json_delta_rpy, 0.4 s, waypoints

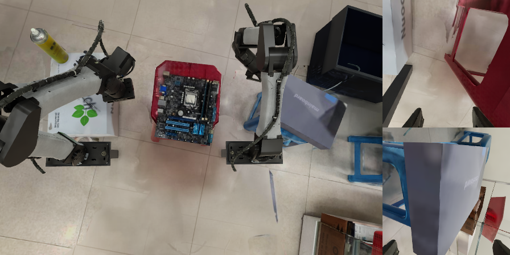R 318 -423 -89, -37 -78 -50, -19 -46 87, 93. L 209 163 4, 3 -8 -100, 18 -98 8, 50. Camera -5 -12 808, 12 -8 -99, -1 -100 8

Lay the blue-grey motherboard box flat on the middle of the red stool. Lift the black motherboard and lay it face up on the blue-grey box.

{"right": {"position": {"x": -9.0, "y": -13.1, "z": -66.5}, "rotation": {"roll": -11.2, "pitch": 4.6, "yaw": 1.4}}, "left": {"position": {"x": -31.9, "y": -124.8, "z": 69.0}, "rotation": {"roll": -0.8, "pitch": -3.7, "yaw": -16.5}, "grip": 0.55}}
